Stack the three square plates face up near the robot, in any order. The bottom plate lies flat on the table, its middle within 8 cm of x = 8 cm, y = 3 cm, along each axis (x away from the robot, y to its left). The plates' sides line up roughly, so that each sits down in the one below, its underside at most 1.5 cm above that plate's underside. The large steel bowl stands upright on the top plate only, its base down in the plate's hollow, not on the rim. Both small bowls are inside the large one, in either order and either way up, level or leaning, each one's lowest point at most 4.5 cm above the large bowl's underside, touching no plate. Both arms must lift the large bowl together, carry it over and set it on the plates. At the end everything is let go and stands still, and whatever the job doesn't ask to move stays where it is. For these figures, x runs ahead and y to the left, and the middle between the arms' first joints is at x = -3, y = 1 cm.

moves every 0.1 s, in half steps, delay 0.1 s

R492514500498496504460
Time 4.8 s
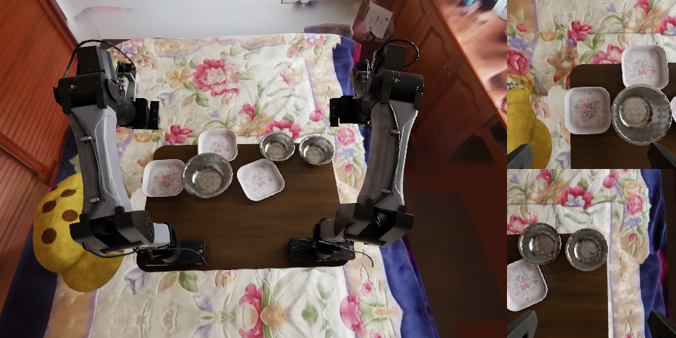C561 R564647371499588547600501500092 L427645366499588548600500501092

R484530499494494506460
R464568496487484515460
R444592496485476523468
R426612495483468531478
R414612498486464535494
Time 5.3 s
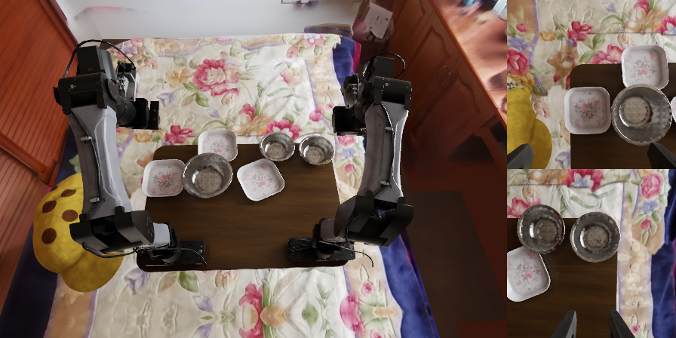C561 R560661369491593535600508505025 L427645366499588548600500501092

R410612502488462540500
R408614504488462542500
R408620506484462543500
R408624506482462543500
R410618506484464543500
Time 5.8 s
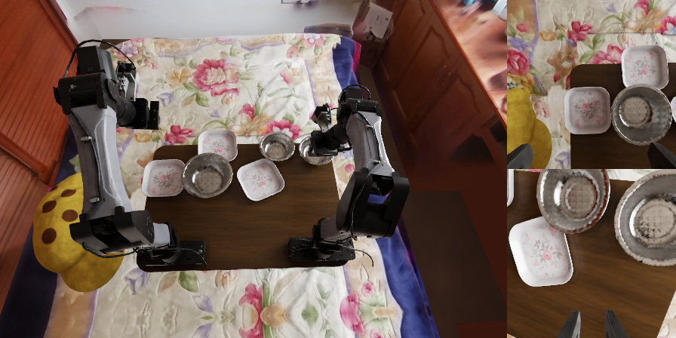C561 R546688367466593514593531521022 L427645366499588548600500501092

R414610504486466543500
R430578505492474538500
R444552504497480532500
R460520502501486522500
R470502499501490518500
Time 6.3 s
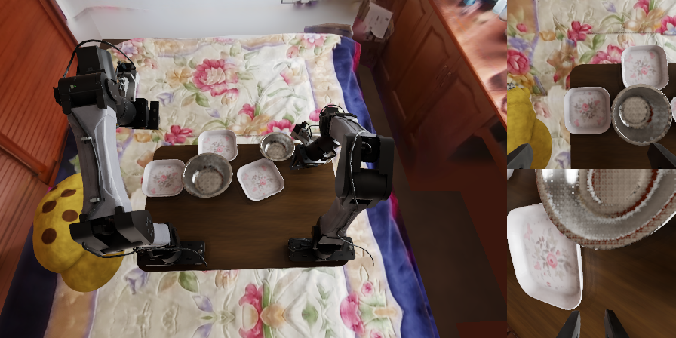C561 R535708368449586498582549531022 L427645366499588548600500501092

R476496491499494514500
R481496487495496512500
R483496485493496512500
R483496483493496512500
R485498483494498510500
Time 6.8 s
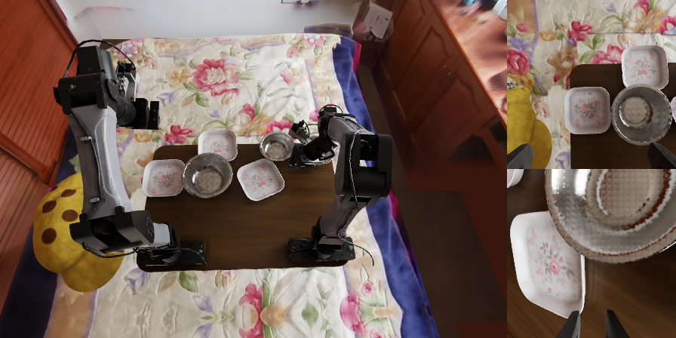C561 R533709369446584499579550534022 L427645366499588548600500501092

R489498483494498506500
R495500486494498504500
R498498490
R500500492
R502500496
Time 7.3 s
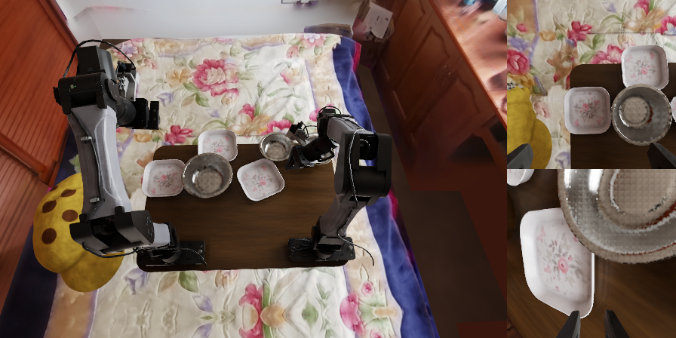C561 R531708367443582497577554535022 L427645366499588548600500501092

hold
hold
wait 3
R492512502
R482522499
R468544499500498498500
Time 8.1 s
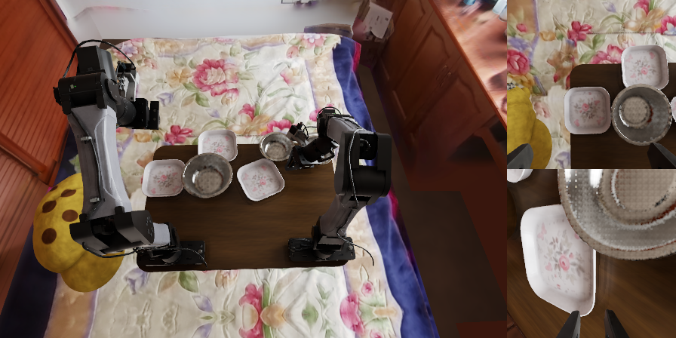C561 R530709366443582495576555534022 L427645366499588548600500501092

R456560504
R463554512
R475542521508506500500
R489520530512508501500
R493510528510506500500
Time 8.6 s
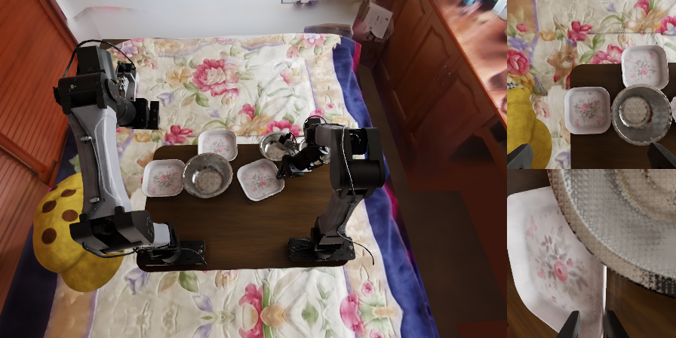C561 R524718363444582490576556534022 L427645366499588548600500501092

R495504522508504500500
R495502518506504500500
R495502516506504500500
R495500516506504500500
R497500512506502500500
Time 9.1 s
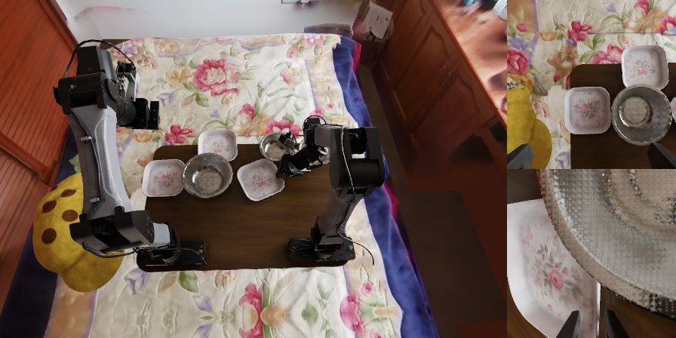C561 R524719365444582493576555534022 L427645366499588548600500501092

R500500508
hold
hold
hold
hold
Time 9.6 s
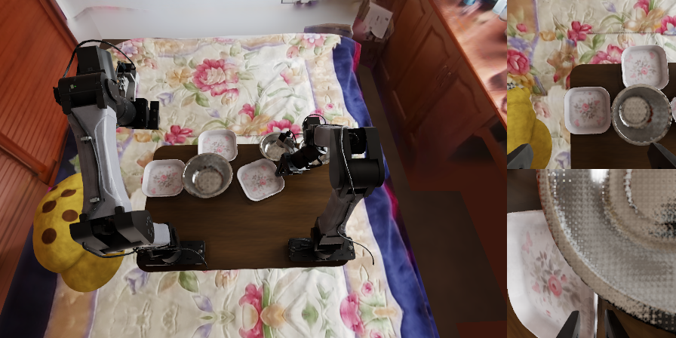C561 R524719366444582495576554535022 L427645366499588548600500501092

hold
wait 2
R500500500500500500478
R500500498500500500478
R500500500500500500492
hold
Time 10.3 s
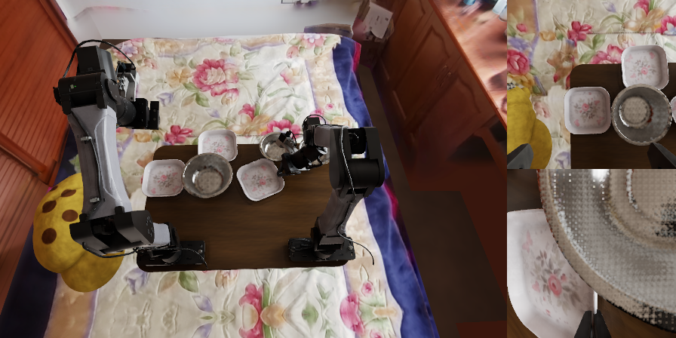C561 R523719366443582495576555535003 L427645366499588548600500501092

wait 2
R502498494
R503496488
R501492474
R504486464
R506480444500506498498
R507476432500512498498
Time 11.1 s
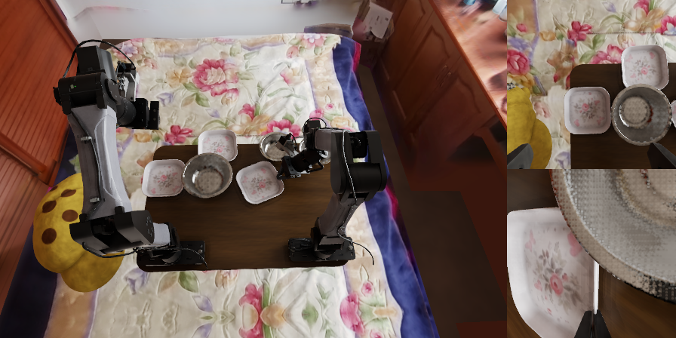C561 R523718362442581495575556534002 L427645366499588548600500501092

R504470412500524500498
R502464404500534502498
R486468401498540504498
R470474403496540506498
R452486406492540508498
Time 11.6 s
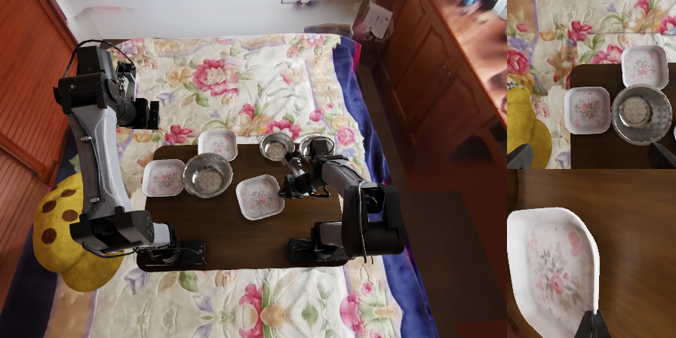C561 R522713343441580506579556525002 L427645366499588548600500501092

R444494411488542505498
R457500440488542503498
R473500471488544501498
R491496512494542500498
R497494528500534498498
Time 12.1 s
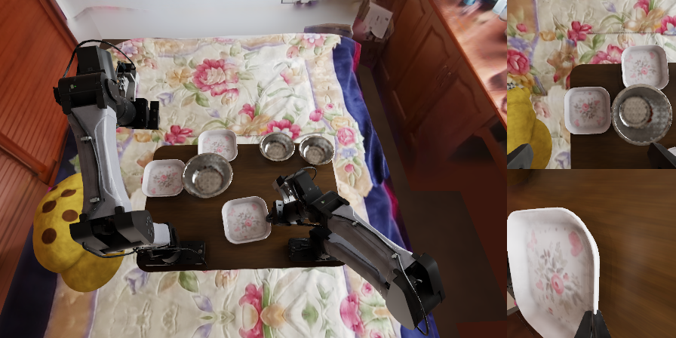C561 R512713322439579508579560511002 L427645366499588548600500501092

R498490534506524500498
R496488534510516502498
R495486530512510503498
R495486530514508503498
R495488524512506503498
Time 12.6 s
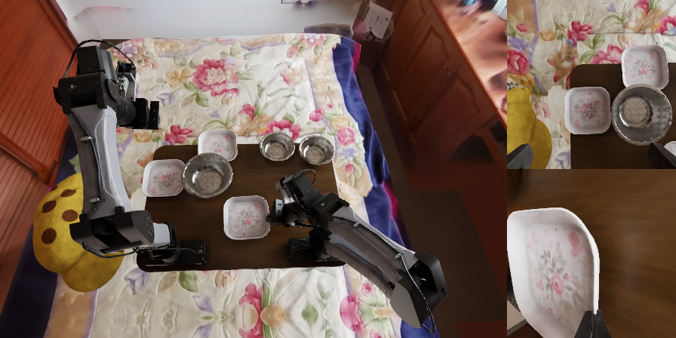C561 R513713324441580512581559503002 L427645366499588548600500501092

R495490518510502502498
R495490512508500502498
R498494506
R498494502
hold
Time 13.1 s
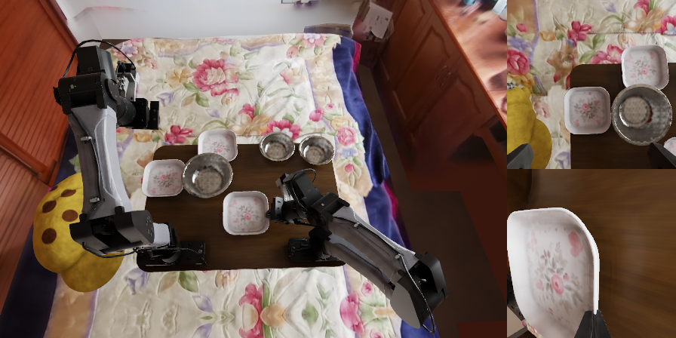C561 R512712326441579516580560504002 L427645366499588548600500501092

hold
hold
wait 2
R500506498
R502514498500496500498
R502530498
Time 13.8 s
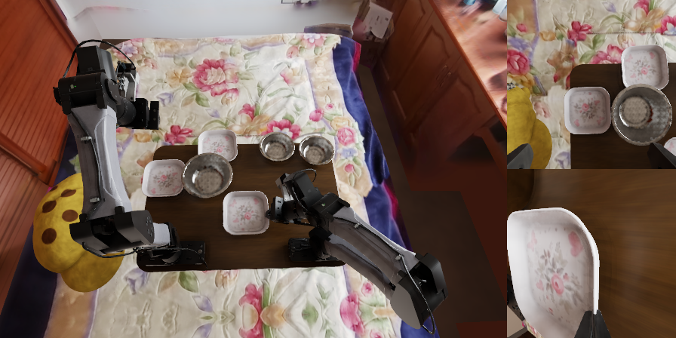C561 R512712327440578517580560505002 L427645366499588548600500501092

R504546496498496500498
R506548494
R504538494
R498520496
R496514496
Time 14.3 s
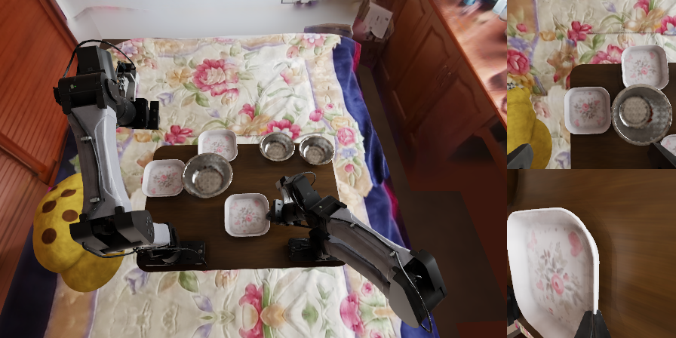C561 R513717327441579517581559506002 L427645366499588548600500501092

R498514492
R500514490494498500498
R503516488494498500498
R503516488494498500498
R503514488494498500498
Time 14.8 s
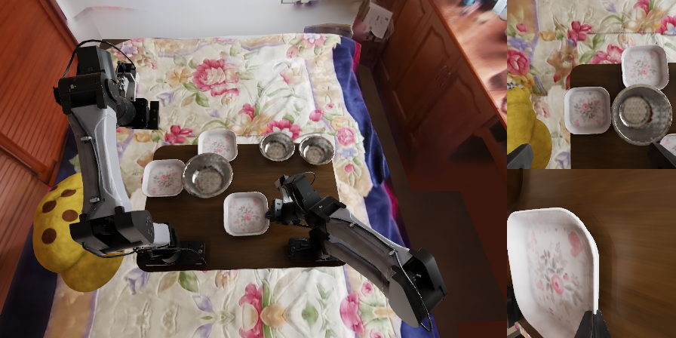C561 R513718327441578518580559507002 L427645366499588548600500501092

R500508492
R498502496
hold
hold
hold
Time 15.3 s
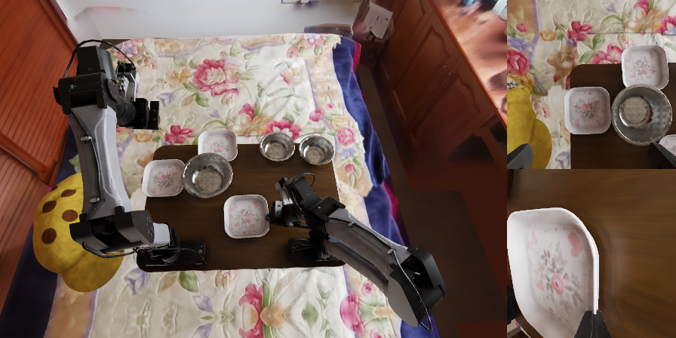C561 R513718326440579516580560507002 L427645366499588548600500501092

hold
hold
R504496498500500500514 L494516500498500496460
R510494498500500500511 L488530497496500492460
R520476495500500500508 L474568495493502482460
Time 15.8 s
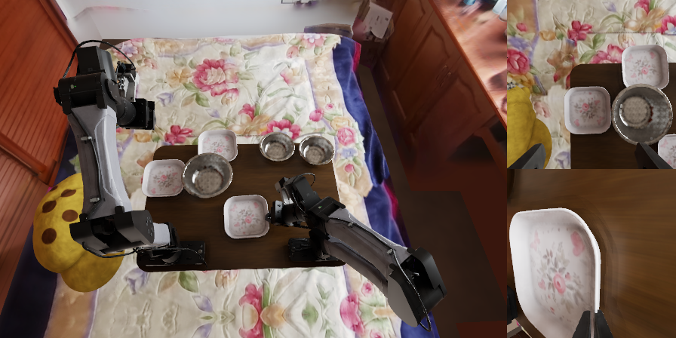C561 R513718326440578516580560507009 L426647366499588547600500502062

R531462487 L466594495491506472469
R544428494501498488500 L460616494492510464479
R554402502501496480500 L462620498496514460494
R573392521504498462500 L464626506496516458500
R591400530502500446500 L464630508496518456500
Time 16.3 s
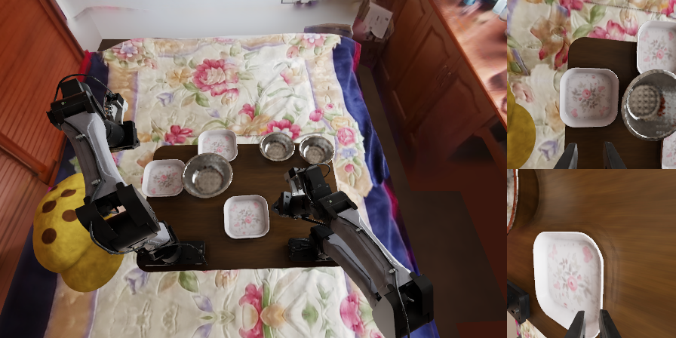C561 R520702333443578526582557507013 L414673361517592534597479509022

R604408541503502432500 L462630508498516456500
R618412551507506422500 L462630504498516456500
R622412553510508420500 L464622502500514458500
R626414554512510420500 L468616501500512460500
R608432537507510432500 L480586499502510466500
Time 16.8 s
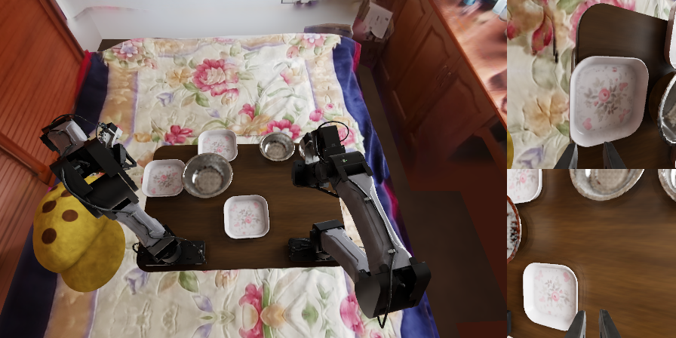C561 R534683347471589535596528507013 L403699361539588526590458509022

R591450522504510444500 L492558500503510474500
R564476499498508460500 L502520504507508482500
R547486488497506472500 L508496508509506488500
R533490485497506480500 L508486508508502490500
R527490487497504484500 L510486506506500490500
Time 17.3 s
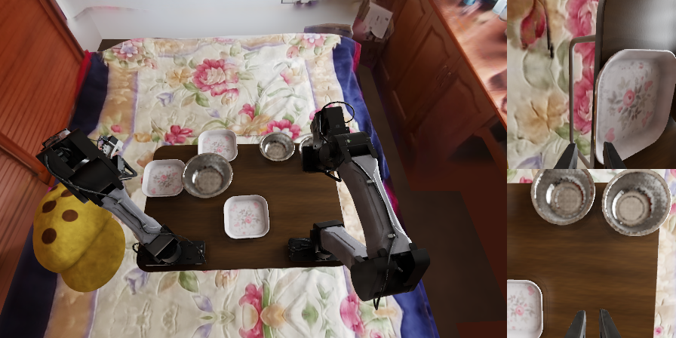C561 R544677353493592538600506505013 L400711360548585523586450505022

R525488487497504486500 L510486504505500488500
R523488487497504488500 L512486505505500488500
R518492491498504490500 L512488503502500490500
R514498493498504492500 L514492497498500490500
R508500494 L514496493496500490500
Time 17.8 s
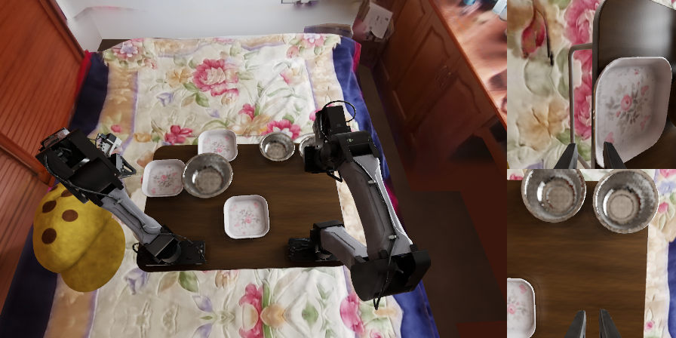C561 R546675351498593538600501504013 L400709362550583526585448503022

R502498498 L510498492496500494500
L506498494
L502498496
hold
hold
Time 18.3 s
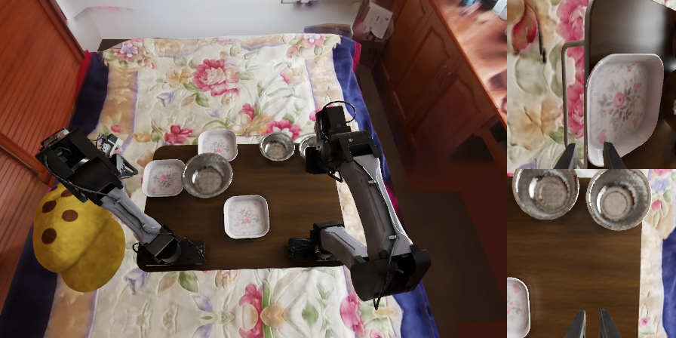C561 R547675351500593537600499503013 L401709361552582525584445504022

hold
hold
L504512500
L512524501
L524544505
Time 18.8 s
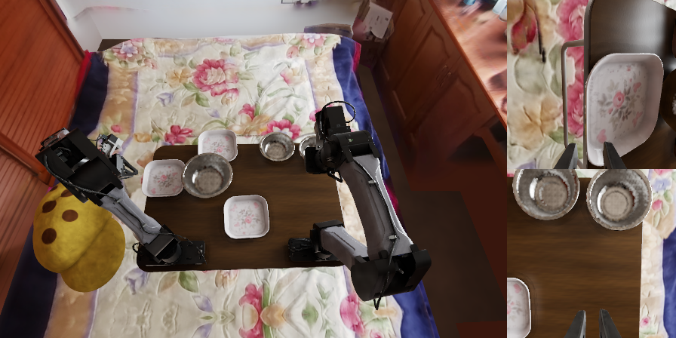C561 R547675351500593537600499503013 L401709361552582525584445504022

L534562509
L527558517
L517546523
L503532522504496504500
L501524516504496502500
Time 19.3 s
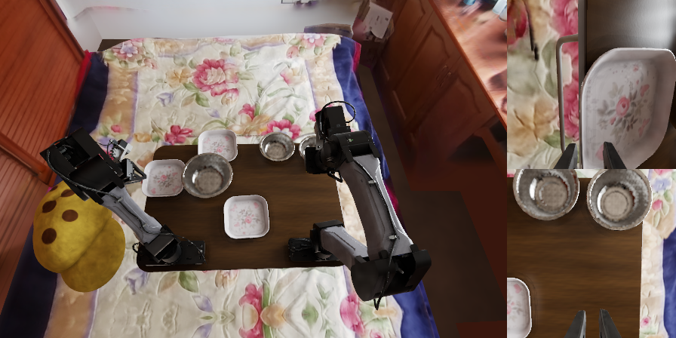C561 R547675351500593537600499503013 L406716361553582523583445504022

L504518510
L506516508
L506516506
L506516506
L506512504
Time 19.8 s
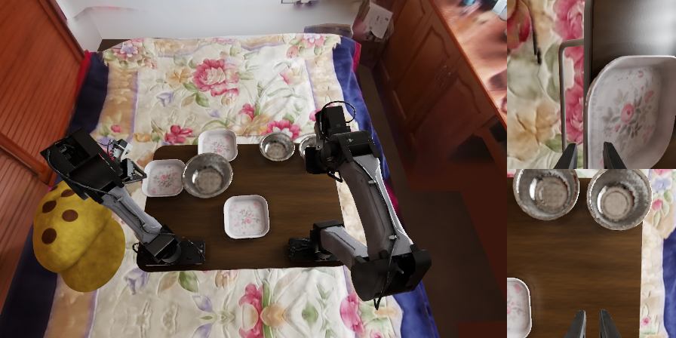C561 R547675351500593537600499503013 L406718362552582525583445504022

L504508504
L500504504
hold
hold
hold
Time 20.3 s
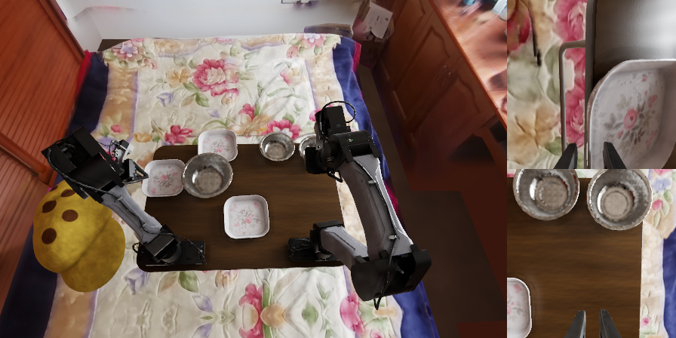C561 R547675351500593537600499503013 L406719363552582525584445504022

hold
L500498498500500500477
L500498498500500500477
L500498498500500500494
hold
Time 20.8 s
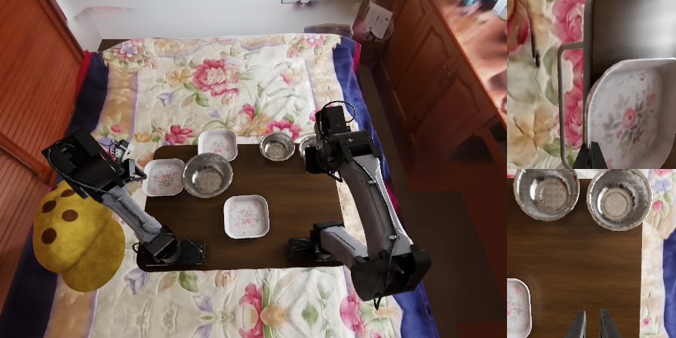C561 R547675351500593538600499503013 L407719363553581526583445504002

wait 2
L494500496
L488498495
L476488493
L466478491
L464448490
L468422489
L491398484
L509380478496504498498
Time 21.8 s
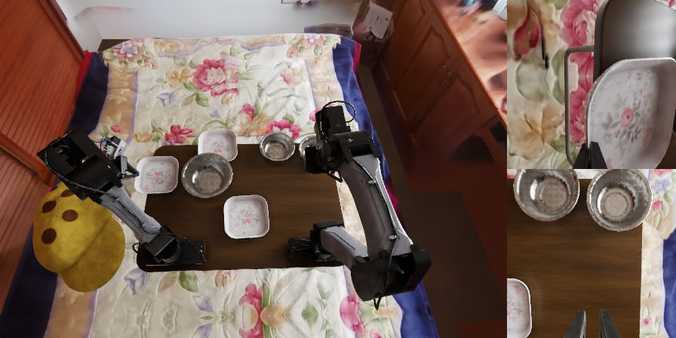C561 R547675351500593538600499503013 L401712364551582527584446505002

L552390462
L584404448
L627434430
L658462421494502496498
L664478423494500494498
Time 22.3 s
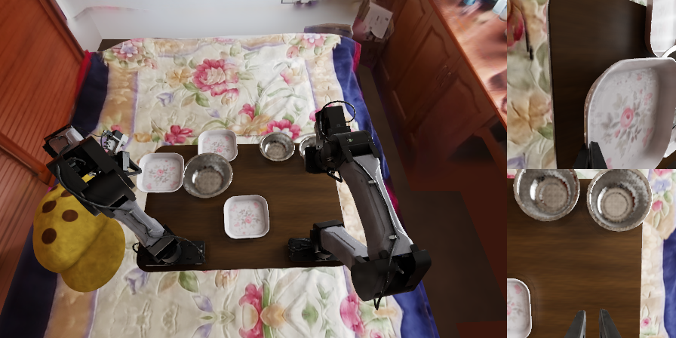C561 R547675351500593538600499503013 L418699354552582524584446503002

L655482431
L649484441504492498498
L649484447506488498498
L648484453506486496498
L646486454504482494498
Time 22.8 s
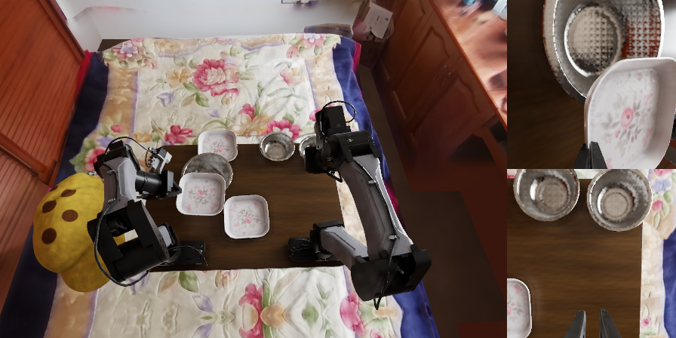C561 R547675351500593538600499503013 L451698337552584519585448497002

L636494460502478492498
L624502467500470492498
L584526498500462494498
L557542525504456494498
L528540549510454492498
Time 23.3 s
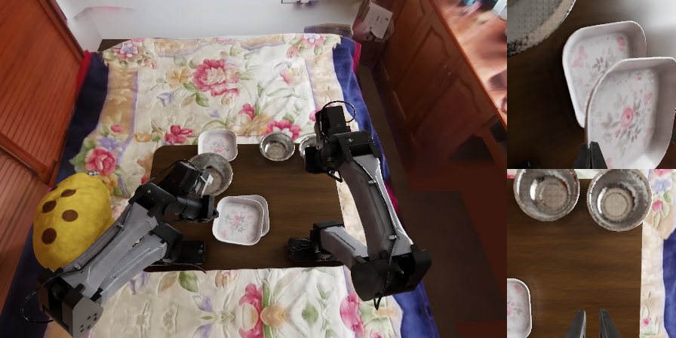C561 R547675351500593538600499503013 L475703321553584510585448492002

L522524557519464489498
L520494557523476485498
L520478551525484485498
L520470543523490487498
L516472539521492489498
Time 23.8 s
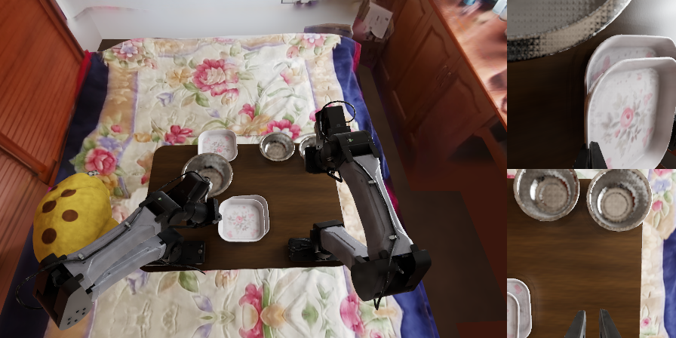C561 R547675351500593538600499503013 L476711323550585516586449507002

L514476535518494491498
L515474533520496491498
L513478529516496491498
L511482521512498493498
L507488512508500496498
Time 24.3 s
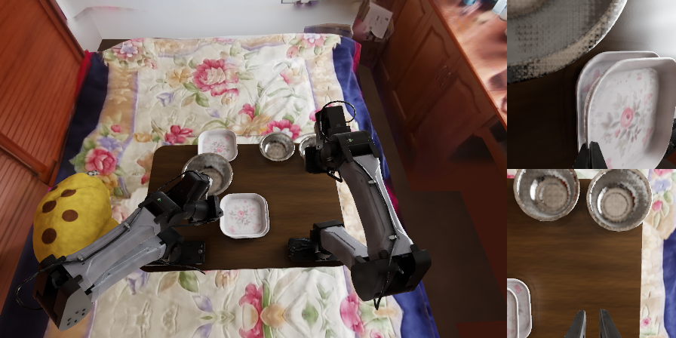C561 R547675351500593538600499503013 L477709327552582523584445505002

L504494506
hold
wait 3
L502506500
L504514502
L506528502500502500498
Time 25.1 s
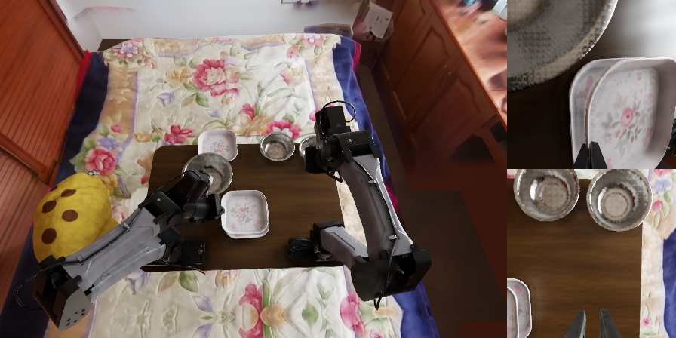C561 R547675351500593538600499503013 L478708328553581525583444504002

L506544502498504500498
L502544500
L502534500
L504516502
L502510500
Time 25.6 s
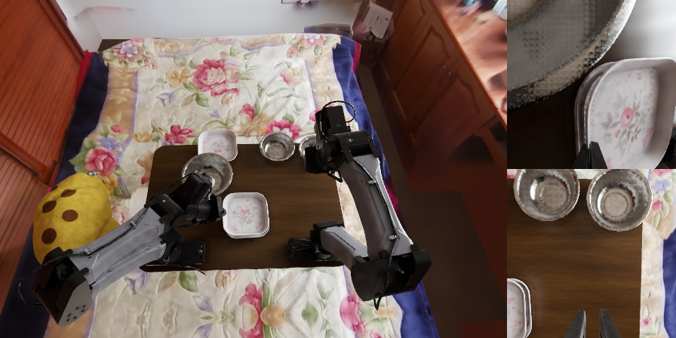C561 R547675351500593538600499503013 L479713328553581525583445504002

L500512498
L496514494
L496514494
L494514494
L496512494
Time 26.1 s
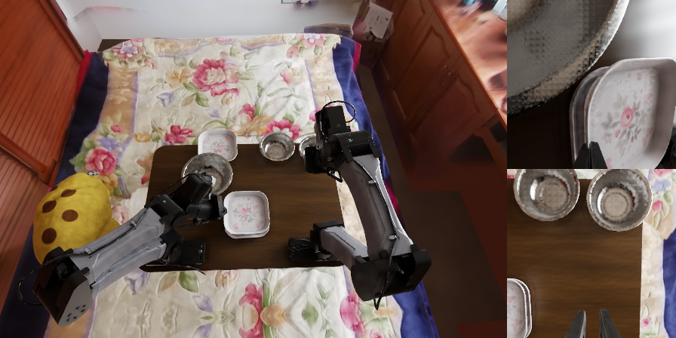C561 R547675351500593538600499503013 L479714329554580526583444503002

L498508494
L500502496
hold
hold
hold
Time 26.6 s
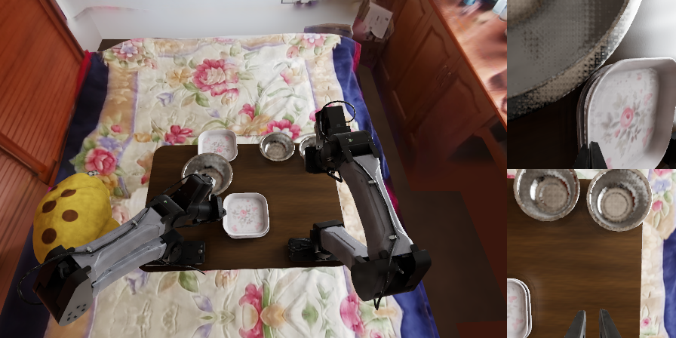C561 R547675351500593538600499503013 L479715328553581524583445503002

hold
hold
hold
hold
L496498498500500500514
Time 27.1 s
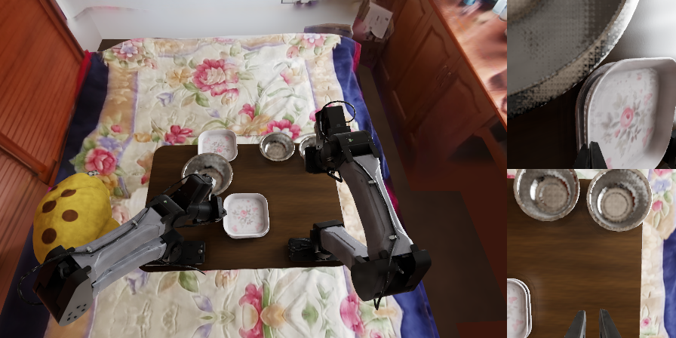C561 R547675351500593538600499503013 L479715328553581524583445503002

L492494498500500500511
L484480493500500500508
L475468487
L468444489
L466422495
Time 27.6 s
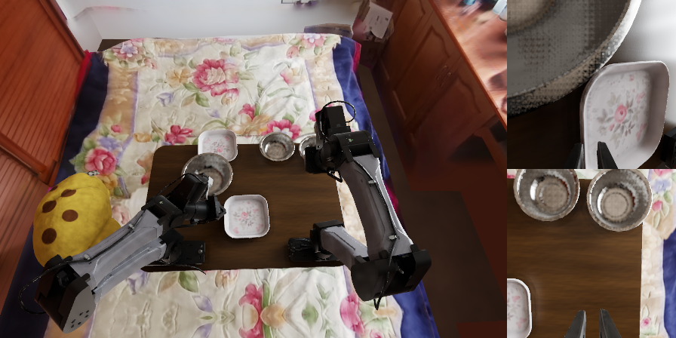C561 R547675351500593538600499503013 L476711329554580527582443503013

L457432524496502506500
L448454548492504508500
L441486575488508507500
L446496596490514504500
L453494614500518500500
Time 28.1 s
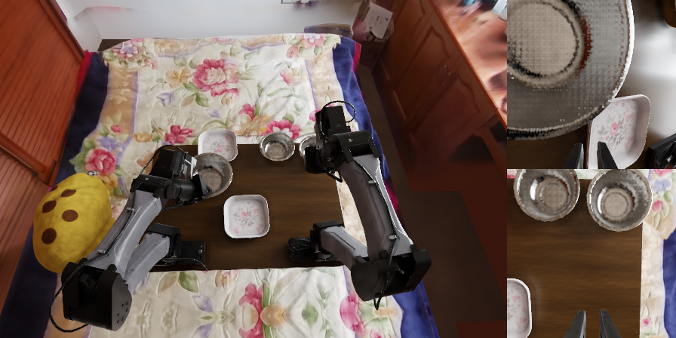C561 R547675351500593538600499503013 L465702342549582528583446513013

L456486632510518498500
L456480644516516497500
L451478650514512499500
L452486646510508498500
L452494640506506498500
